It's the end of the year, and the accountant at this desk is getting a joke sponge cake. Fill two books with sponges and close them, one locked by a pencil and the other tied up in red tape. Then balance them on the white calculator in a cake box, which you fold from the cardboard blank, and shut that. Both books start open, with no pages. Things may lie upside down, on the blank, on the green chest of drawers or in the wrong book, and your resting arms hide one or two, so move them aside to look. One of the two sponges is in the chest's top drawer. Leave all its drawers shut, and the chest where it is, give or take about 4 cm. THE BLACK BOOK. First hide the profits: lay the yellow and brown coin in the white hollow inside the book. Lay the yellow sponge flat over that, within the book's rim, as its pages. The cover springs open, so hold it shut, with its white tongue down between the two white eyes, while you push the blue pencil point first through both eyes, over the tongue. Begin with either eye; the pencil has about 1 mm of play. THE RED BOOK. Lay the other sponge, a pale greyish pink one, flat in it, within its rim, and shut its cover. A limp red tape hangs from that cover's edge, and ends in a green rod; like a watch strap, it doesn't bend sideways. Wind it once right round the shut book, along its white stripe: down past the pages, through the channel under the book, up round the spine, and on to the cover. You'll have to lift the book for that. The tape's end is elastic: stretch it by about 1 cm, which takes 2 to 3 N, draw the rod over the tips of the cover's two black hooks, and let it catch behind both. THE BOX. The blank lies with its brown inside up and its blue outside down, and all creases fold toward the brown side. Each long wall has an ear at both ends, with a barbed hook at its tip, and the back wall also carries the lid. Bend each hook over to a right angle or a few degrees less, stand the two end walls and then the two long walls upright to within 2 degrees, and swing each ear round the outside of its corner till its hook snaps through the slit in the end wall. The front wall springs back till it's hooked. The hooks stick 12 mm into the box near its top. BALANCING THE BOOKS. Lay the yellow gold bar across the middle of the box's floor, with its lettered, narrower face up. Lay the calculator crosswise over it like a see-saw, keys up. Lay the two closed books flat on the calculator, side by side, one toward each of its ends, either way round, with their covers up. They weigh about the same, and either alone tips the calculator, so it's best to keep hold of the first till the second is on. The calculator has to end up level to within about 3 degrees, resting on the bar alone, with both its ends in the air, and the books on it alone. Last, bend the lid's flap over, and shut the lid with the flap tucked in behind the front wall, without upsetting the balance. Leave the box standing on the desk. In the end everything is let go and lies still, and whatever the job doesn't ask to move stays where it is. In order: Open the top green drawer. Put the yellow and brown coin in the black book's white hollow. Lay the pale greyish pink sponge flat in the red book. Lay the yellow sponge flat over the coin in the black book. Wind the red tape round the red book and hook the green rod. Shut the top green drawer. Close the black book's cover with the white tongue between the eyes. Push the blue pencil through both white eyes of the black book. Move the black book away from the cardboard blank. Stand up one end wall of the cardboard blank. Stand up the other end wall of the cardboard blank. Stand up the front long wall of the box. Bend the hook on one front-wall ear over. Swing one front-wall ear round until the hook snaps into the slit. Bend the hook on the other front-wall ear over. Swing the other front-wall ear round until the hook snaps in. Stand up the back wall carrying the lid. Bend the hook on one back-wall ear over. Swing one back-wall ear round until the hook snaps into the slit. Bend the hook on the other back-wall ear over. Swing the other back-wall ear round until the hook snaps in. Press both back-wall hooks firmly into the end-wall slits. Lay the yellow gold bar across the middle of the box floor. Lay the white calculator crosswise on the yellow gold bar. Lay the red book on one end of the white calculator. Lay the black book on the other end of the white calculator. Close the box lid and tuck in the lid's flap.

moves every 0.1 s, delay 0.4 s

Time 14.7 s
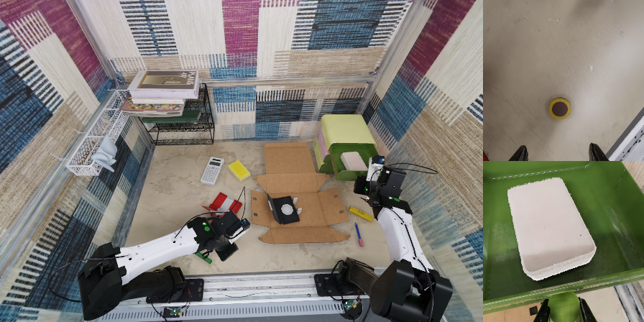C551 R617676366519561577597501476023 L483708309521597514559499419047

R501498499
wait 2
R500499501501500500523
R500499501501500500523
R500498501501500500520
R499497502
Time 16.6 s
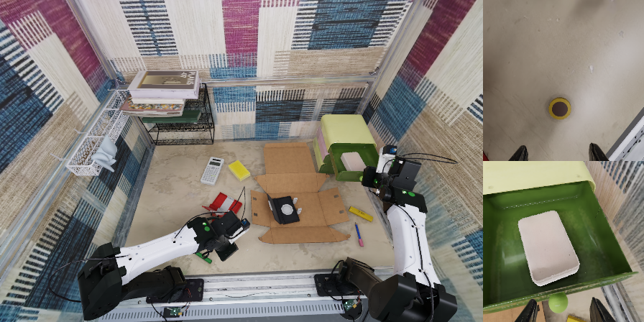C551 R618657365521559578596500473044 L483708309521597514559499419047

R495504505491497501505
R496507503494497501500
R495506503498497502500
R495502504501497502500
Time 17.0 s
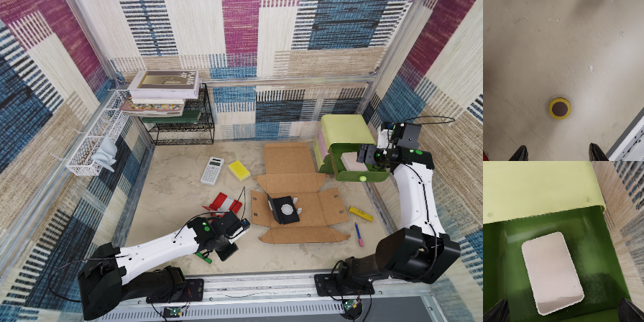C551 R620653378516574565597500476091 L483708309521597514559499419047

R495501506502497502500
R496501506502497501500
R496501506502497501500
R496501506502497501500
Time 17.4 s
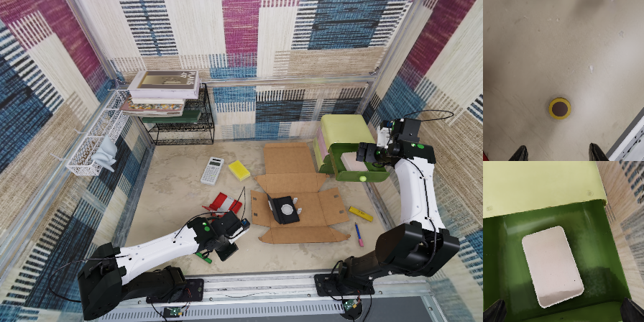C551 R619653377516577561597499476093 L483708309521597514559499419047

R496501506502497501500
R496501506502497501500
R496501506502497501500
R496501506502497501500
R497500505501497501500
R498499504
R499499504
R499499503
R500499503
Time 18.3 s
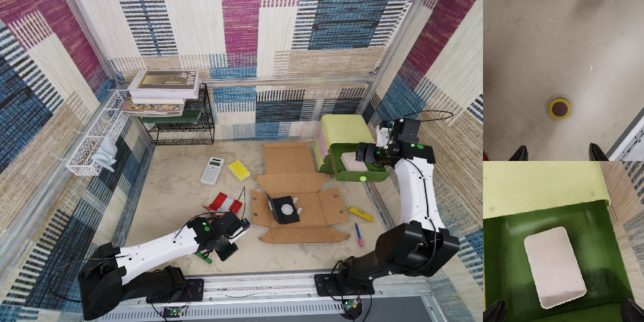C551 R619654378514577562597501477093 L483708309521597514559499419047

R500499503
R500499503
R500499503
R500499503
R500499503
R500500503
R501499503
R501499503 L501515501
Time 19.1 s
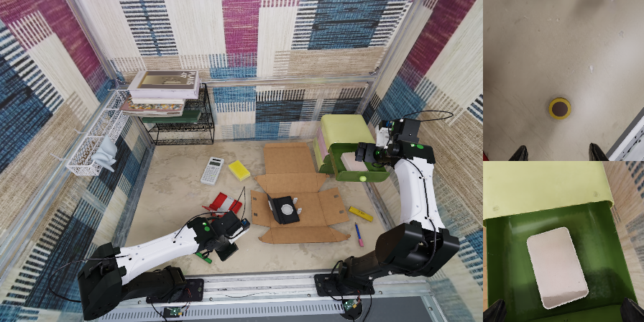C551 R618654378513577562598501478093 L483708309521597514559499419047

R501499503 L501526502500501501500
R501500502 L500530501
L500531501
L502526503
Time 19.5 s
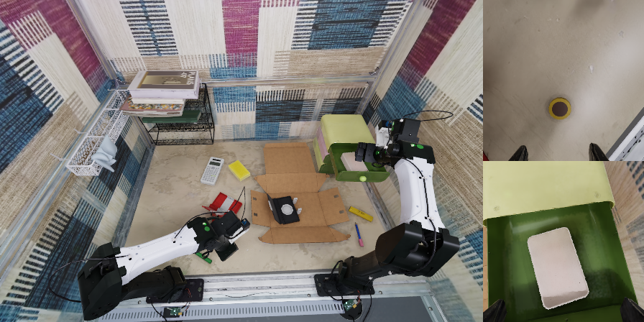C551 R618654378513577562598501479093 L484708309521597515559499419047

L503524503
L502523502
L501520501
L501518500
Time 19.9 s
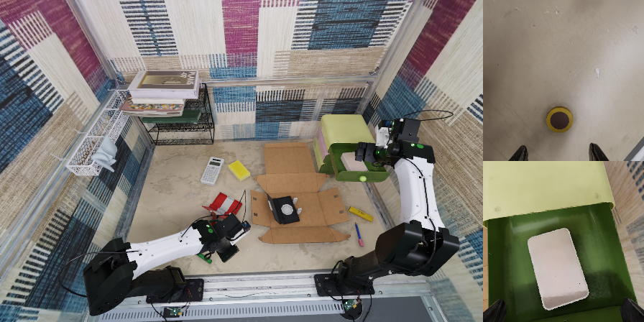C551 R618654378513577563598501479093 L484715310520597514559499419047

L500516500
L499515499
L497512498
L496510497
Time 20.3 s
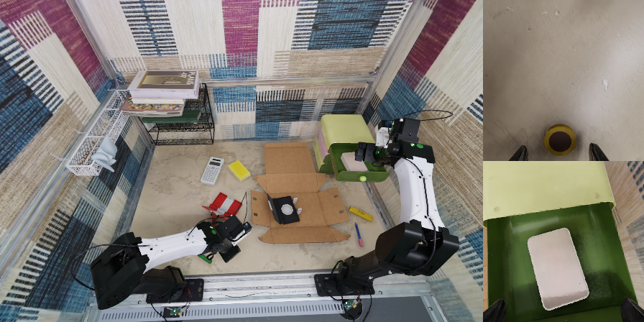C551 R618654379513577562598501479093 L485720311521597515559500419047

L496506497
L497503498499500502500
L496503497
L496503497
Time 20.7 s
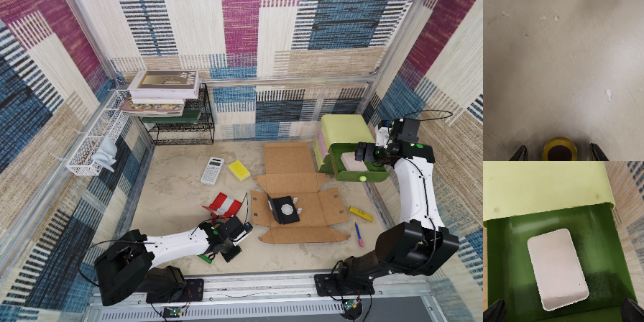C551 R618654379513577563598501479093 L486722312522596516559500419047

L496504497
L497503497
L497504497
L497503497
L497504497
L497503497
L497504497
L497503497
L497503497
L497504497
L497503497
L495505495497501502500
L494506493497501503500
L494506494497501503500
L494506494497501503500
L496505496498501502500
L497503497
L497503497
L497503497
L497503497
L497503497
L498503498
L498503498
L499502498
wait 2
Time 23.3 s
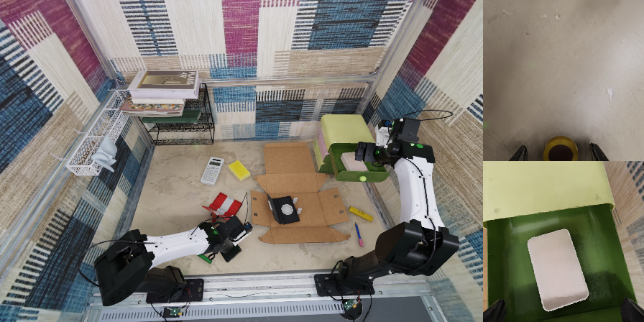C551 R618654379513577563598501479093 L486723312521597515559500419047

L500501499500500500460
L500501499500500500460
L500501499500500500475
L500501499500500500475
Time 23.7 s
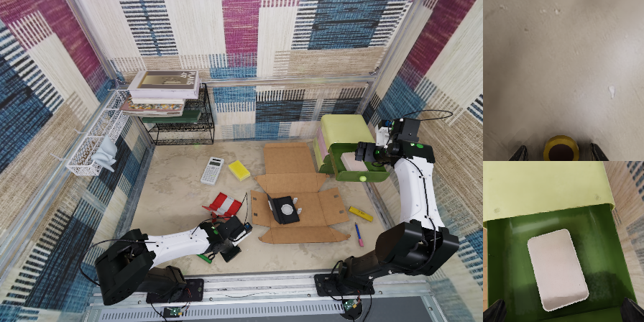C551 R618654379513577563598501479093 L486723312520597515559500419047

L500501499500500500475
hold
hold
hold
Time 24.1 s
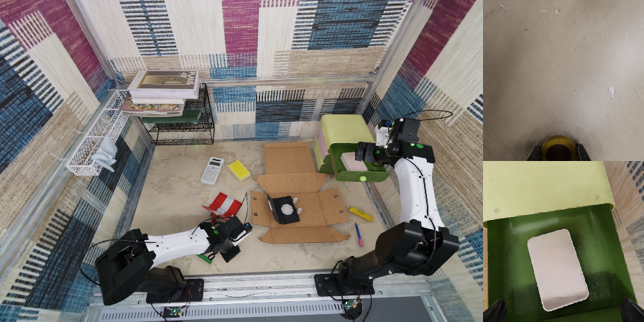C551 R618654379513577563598501479093 L486723312520597515559500419026

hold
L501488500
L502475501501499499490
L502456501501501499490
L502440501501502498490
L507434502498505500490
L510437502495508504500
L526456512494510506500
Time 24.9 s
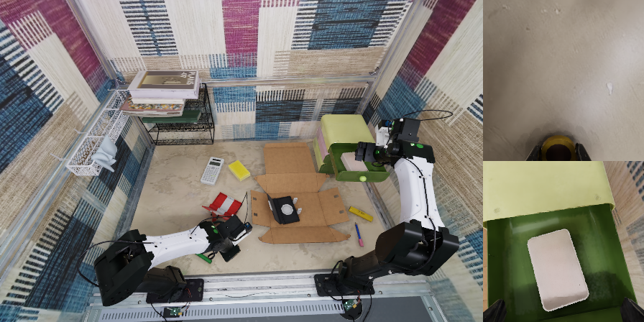C551 R618654379513577563598501479093 L486720312520597514559500419026

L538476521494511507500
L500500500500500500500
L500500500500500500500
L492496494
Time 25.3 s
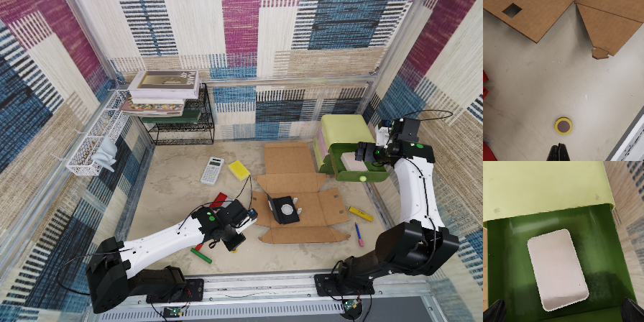C551 R618654379513577563598501479093 L493697317526595517556499417000

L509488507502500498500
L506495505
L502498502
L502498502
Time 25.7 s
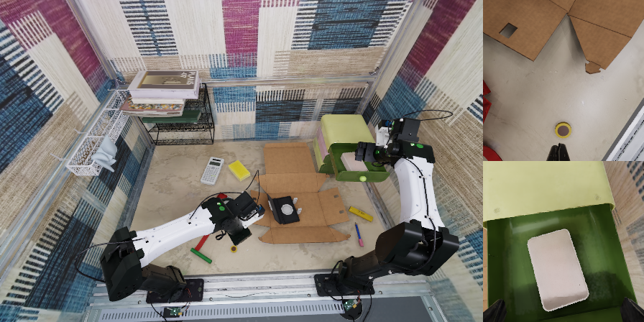C551 R618654379513577563598501479093 L496696319523596513553499415000

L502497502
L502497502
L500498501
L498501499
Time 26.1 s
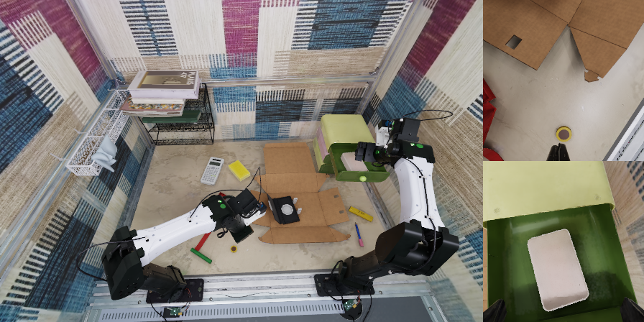C551 R618654379513577563598501479093 L498694320524596514553499415000

L496502498500500500500
L496502498
L497501498
L499499499
L499498499
L499498499
L499498499
L499498499
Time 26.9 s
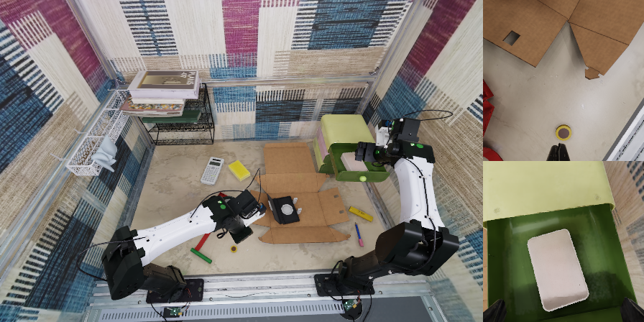C551 R618654379513577563598501479093 L497695319523596513553499415000

L499498499
L499498500
L499498500
L500498500
hold
L496505498501498500540
L491511496502497499540
L482524490502495500531
L478532487502494501507
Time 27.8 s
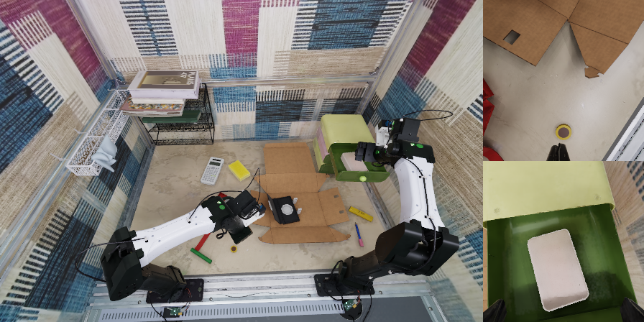C551 R618654379513577563598501479093 L497695319524596513553499415000

L478534487502494500500
L482533489503494500500
L489523494504495498500
L495515498504496498500
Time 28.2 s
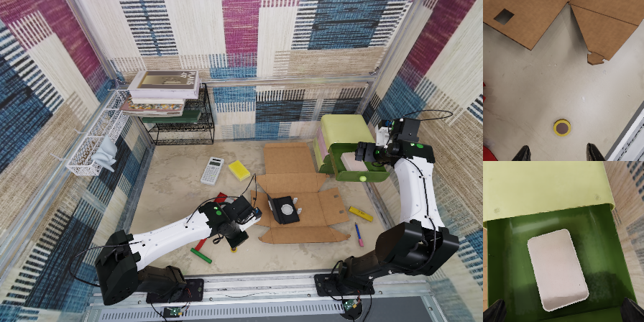C551 R618654379513577563598501479093 L492701316522597513555498416045

L501505503504497497500
L503501504503498498500
L504499503501499499500
L503499501499500500500
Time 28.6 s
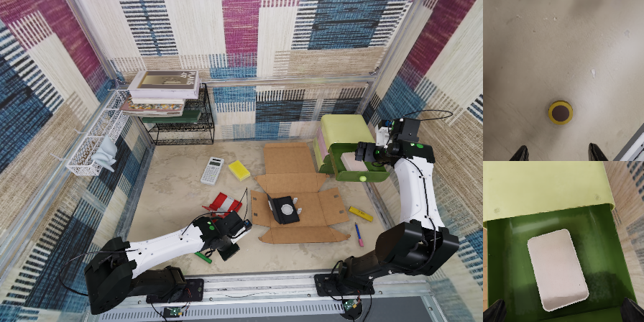C551 R618654379513577563598501479093 L484712310519597513558500419046

L502499500
L502499500
L502499501
L502499501
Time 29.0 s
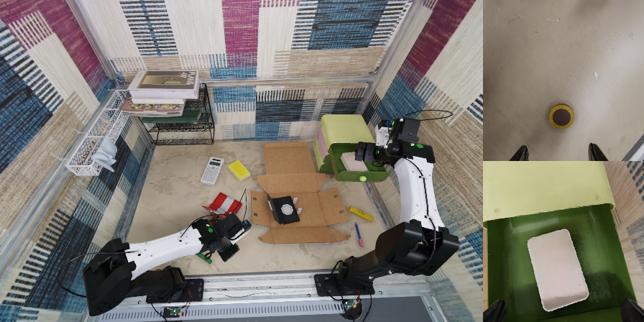C551 R618654379513577563598501479093 L484713310521597515559500419046

L502499501
L502499501
L502499501
L502498501
L501498501
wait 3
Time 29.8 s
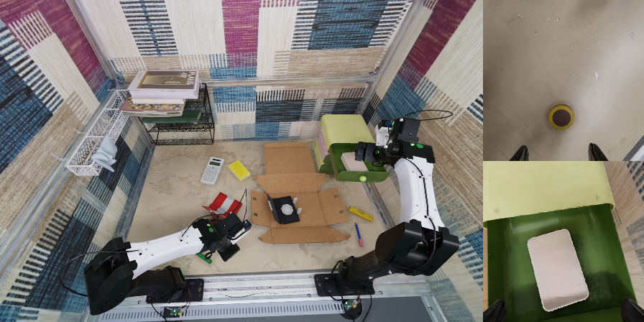C551 R618654379513577563598501479093 L485713310520597515559500419046

L500511499
L501520499
L501524499
L500525500
L503520502
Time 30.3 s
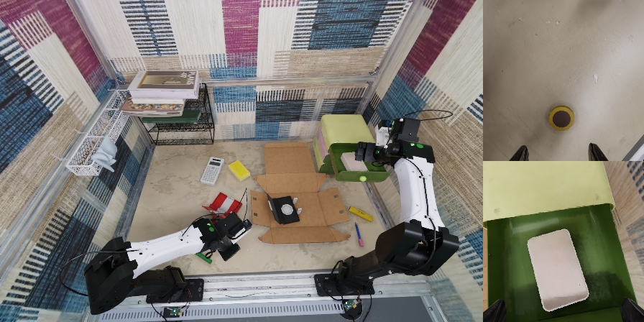C551 R618654379513577563598501479093 L485713311520597515559500419046

L504515503
L504514502
L503513501
L502514500
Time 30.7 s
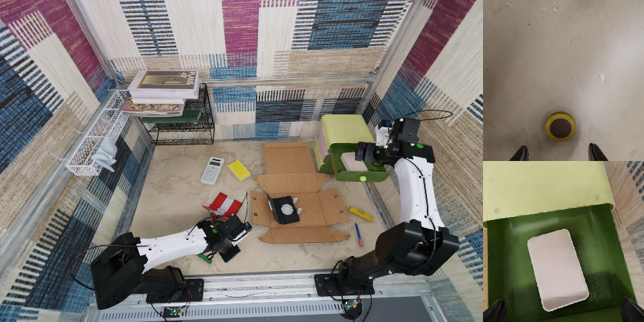C551 R618654379513577563598501479093 L485719310518597513559500419046

L500513500
L500510500
L499507499
L498504498
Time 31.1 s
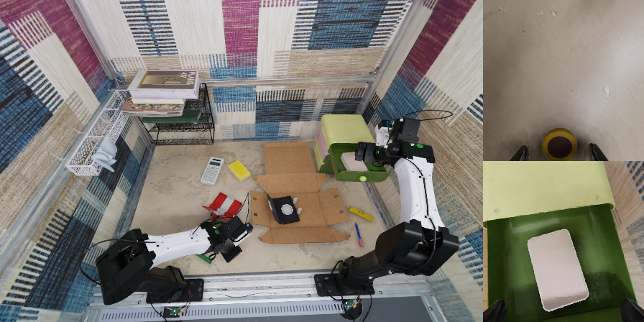C551 R618654379513577563598501479093 L486723311520597514559500419046

L498501499
L498502499
L498502499
L498502498
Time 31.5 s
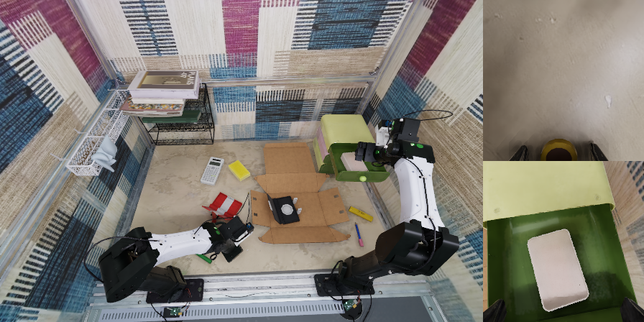C551 R618654379513577563598501479093 L487724312521597515559500419046

L498502498
L498502499
L498502499
L498502499
L498502498
L498502498
L498502499
L498502499
L498502499
L498502498
L496501497
L494501496
L494501496
L494501496
L495501497
L497501498
L498501498
L498501498
L498501499
L498501499
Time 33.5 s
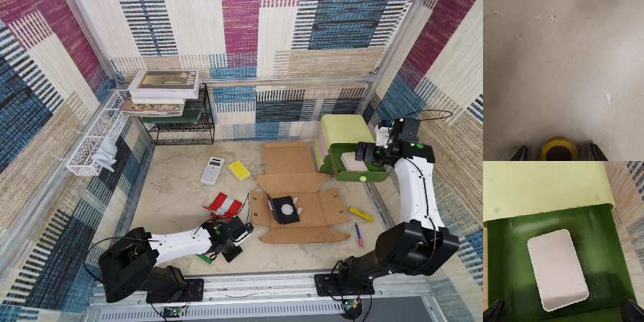C551 R618654379513577563598501479093 L487724312520597515559500419046

L499501499
L499501499
L499501499
L498501499
L498501499
L498501499
L499501499
L499501499
L499501499
L499501499500500500460
L499501499500500500460
L499501499500500500475
L498501499500500500475
L498501499500500500475
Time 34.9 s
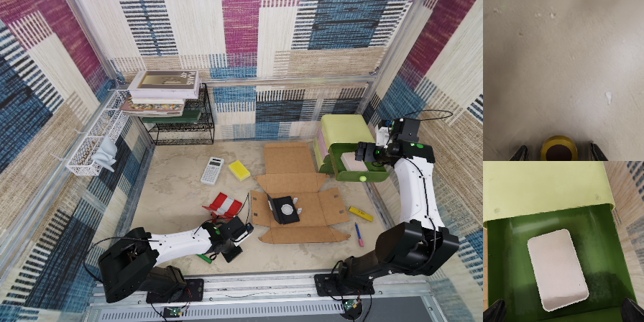C551 R618654379513577563598501479093 L487724312520597514559500419036

L498501499
L499501499
L499501499
hold
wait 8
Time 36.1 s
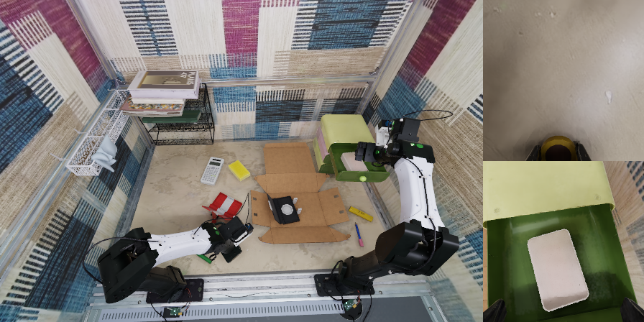C551 R618654379513577563598501479093 L487724311520597515559500419026

hold
L500488500500500500490
L501476501501500499490
L502456501501501499490
L505439503501503498490
L513430507499505499490
L515432506496508502490
L529450516495510505490
L540470525495511506490
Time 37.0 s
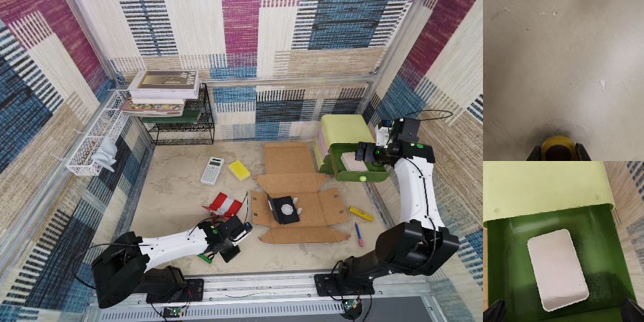C551 R618654379513577563598501479093 L486717311521597515559500419026

L550491534496511506490
L556499539497511504490
L560499544499511501490
L564497546500511499490
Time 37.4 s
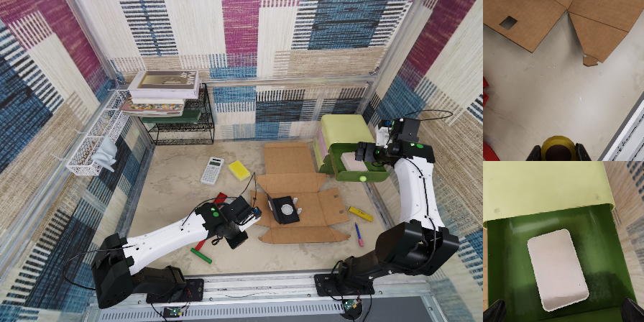C551 R618654379513577563598501479093 L496696317525596514554498416026

L564498546501511498490
L563499544502511497490
L560509542502511497490
L557518540502511496490
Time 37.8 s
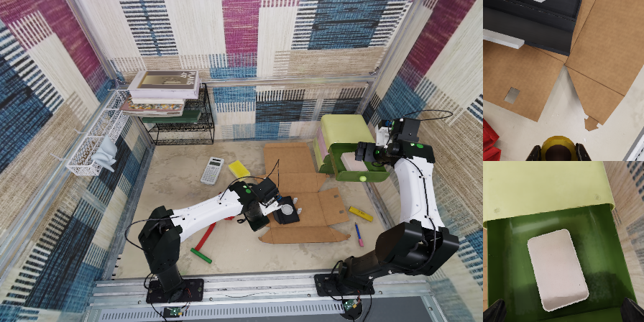C551 R618654379513577563598501479093 L515696331521597508545498411026

L542531530500510499490
L527541520498509502490
L511537508496507505490
L504528503495506506490
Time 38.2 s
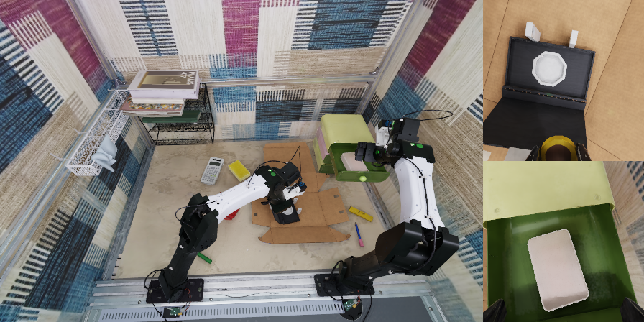C551 R618654379513577563598501479093 L537697347527596510536499407026

L501513501496504504490
L500504501498503502490
L499496501500501500490
L501491503502500499490
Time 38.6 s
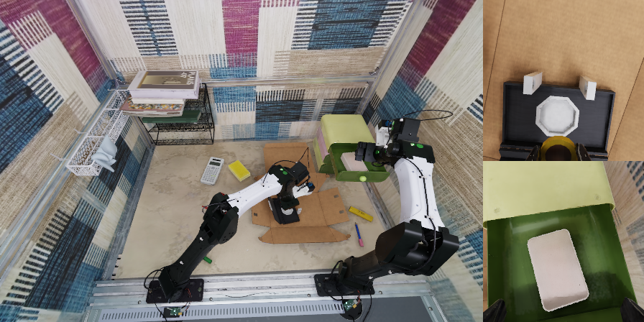C551 R618654379513577563598501479093 L546709353525597506529499404026

L501491503
L501492504
L501492504
L501491504
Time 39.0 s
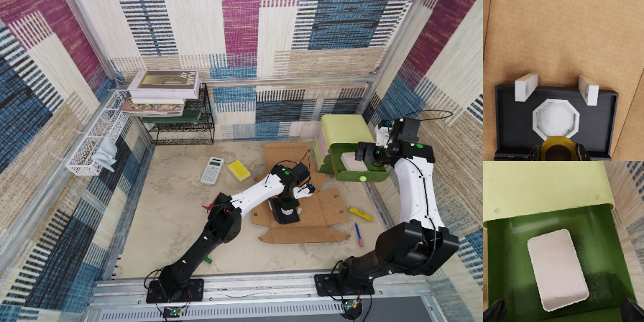C551 R618654379513577563598501479093 L546711353523597504527498404026

L501492504
L502491503
L501491503
L501491504
L501492504
L501492504
L501492504
L501492504
L501492503
L502496505503500498490
L503501506504500497490
L504508506504500496490
L506507508504500495490
L509498510505500494490
L510494511505501494490
L508495510505501495490
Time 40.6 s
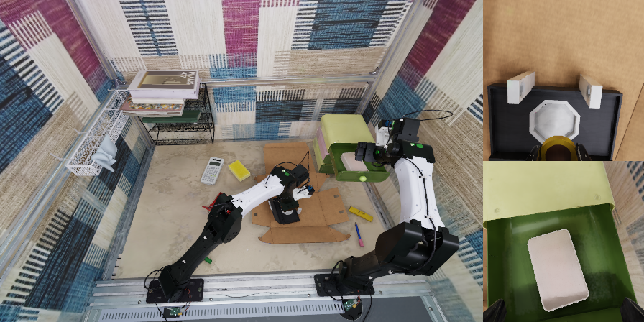C551 R618654379513577563598501479093 L546715352521598503527497404026

L505499507503501496490
L503500506503500497490
L504498507503500497490
L505497507503500497490
